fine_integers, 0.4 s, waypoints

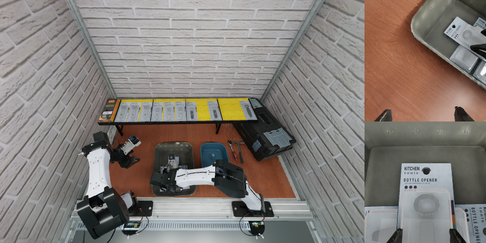R 195 108 35, 66 1 -75, 4 -100 2, 49. L 222 308 163, 36 -46 -81, -77 -64 2, 60. Camera -124 61 886, 63 -1 -78, 0 -100 1
19469,10782,3542,29336,699,11074,4898,22151,30832,16324,24993,-11584,7924,5955

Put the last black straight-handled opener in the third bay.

19726,10505,11353,29341,696,11078,4456,22154,30822,16330,24972,-11578,7945,5930
